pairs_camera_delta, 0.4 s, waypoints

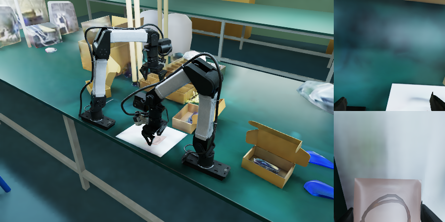R -58 129 1170, -6 79 61, 54 -49 69, 70. L -72 -168 1369, 1 82 58, 87 27 -40, 91. Camera 785, 0 -84 -55

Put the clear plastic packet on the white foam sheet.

R: position x=-4 y=+14 z=+4 rotation rx=-0.6 ry=+0.3 rz=+0.1 grip=-5 | L: position x=+0 y=+1 z=-1 rotation rx=+0.1 ry=+0.3 rz=+0.0 grip=+1
